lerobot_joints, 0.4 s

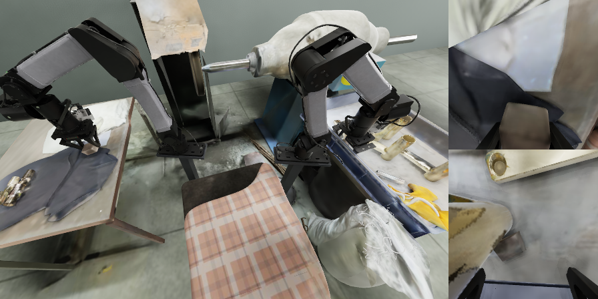R joints -79 65 29 -41 -5 -10, 57 -435 35, 14 -19 -97, -93 -37 -6, 92. L joints 107 96 79 -71 1 87, -93 544 134, -1 3 -100, 34 -94 -3, 47. Camera -415 -9 559, 62 11 -78, 11 -99 -5
{"right_j1.pos": -79.4, "right_j2.pos": 64.7, "right_j3.pos": 28.6, "right_j4.pos": -41.1, "right_j5.pos": -5.2, "right_j6.pos": -9.8, "right_grip.pos": 100, "left_j1.pos": 107.0, "left_j2.pos": 96.1, "left_j3.pos": 79.2, "left_j4.pos": -70.8, "left_j5.pos": 0.7, "left_j6.pos": 87.2, "left_grip.pos": 51}

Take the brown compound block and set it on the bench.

{"right_j1.pos": -79.5, "right_j2.pos": 68.6, "right_j3.pos": 25.8, "right_j4.pos": -31.6, "right_j5.pos": -5.1, "right_j6.pos": -10.3, "right_grip.pos": 99, "left_j1.pos": 106.9, "left_j2.pos": 97.0, "left_j3.pos": 78.4, "left_j4.pos": -69.9, "left_j5.pos": 0.9, "left_j6.pos": 87.1, "left_grip.pos": 3}
